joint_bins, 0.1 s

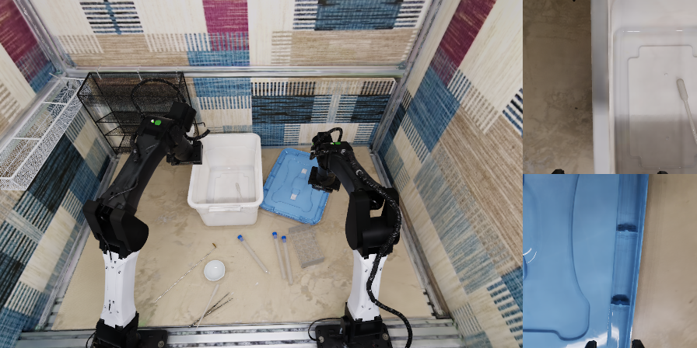R joints 5 117 101 -61 8 25, 444 -283 104, 21 -11 -97, -35 -94 3, 21. L joints -19 126 139 -78 -6 -17, 483 156 224, 41 -5 -91, -2 -100 4, 51. Camera -122 -53 886, 63 -2 -77, -3 -100 0

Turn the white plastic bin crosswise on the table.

125 130 124 135 127 125 60 128 127 126 129 128 128 137
